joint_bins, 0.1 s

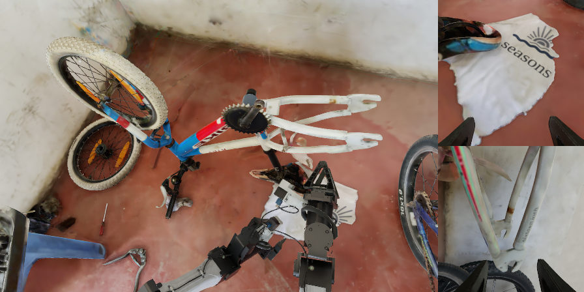R joints -4 72 58 20 3 -101, 428 -247 397, 99 -11 12, -9 20 98, 57. L joints -44 97 49 9 1 2, 322 -101 86, 55 -55 -63, -71 -70 -1, 82. Camera 143 -203 1128, 41 28 -87, 12 -96 -25

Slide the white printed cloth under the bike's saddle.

128 128 128 128 128 128 159 128 127 129 126 128 128 230
